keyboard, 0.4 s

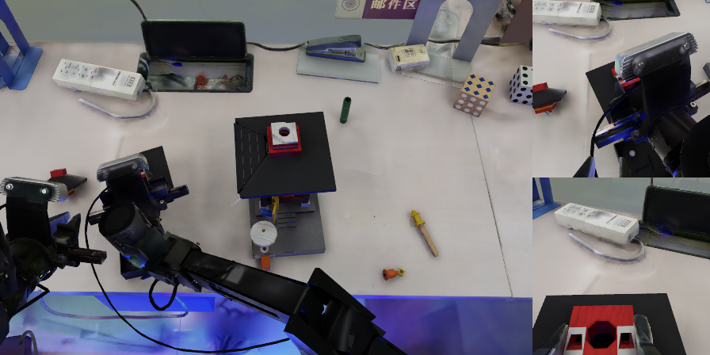R -245 758 427, -30 28 91, 95 -3 32, 39. L -287 637 285, 13 57 81, 99 0 -15, 18. Camera 862, -1 88 48, 100 1 0

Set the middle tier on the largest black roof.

R> d26 r52 w6 e1 x12 L> x1
